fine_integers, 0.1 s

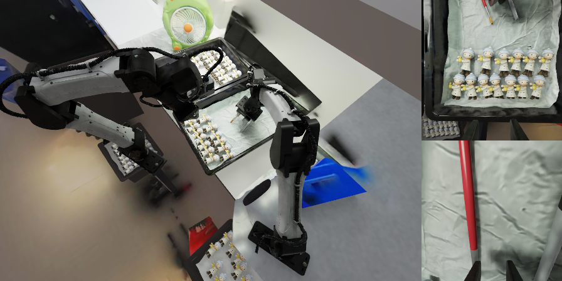R 384 41 34, 2 27 -96, -11 -96 -27, 23. L 184 149 217, 39 -19 -90, -45 -89 -1, 29. Camera -84 -90 721, 38 24 -90, 54 -84 0
38380,4062,3373,-28602,1557,-123,2333,18405,14914,21671,28883,-6973,6613,2853

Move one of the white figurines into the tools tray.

37404,4154,10701,-28033,1322,-677,2386,18421,14932,21671,28888,-6959,6614,3000
